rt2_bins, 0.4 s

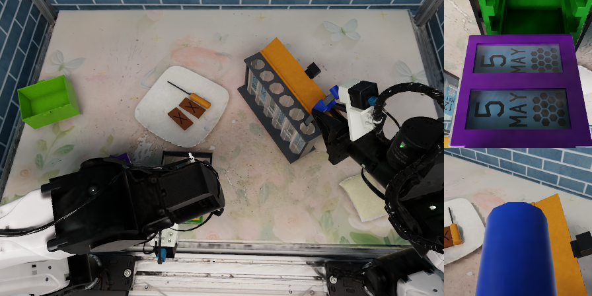R 292 -173 217, 81 51 -28, 54 -84 3, 25. L 168 99 201, 56 -5 -83, 2 100 -4, 60. Camera 14 -2 709, 38 3 -93, 3 -100 -3

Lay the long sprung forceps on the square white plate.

0 128 128 128 128 128 128 187 127 130 119 130 129 128 202
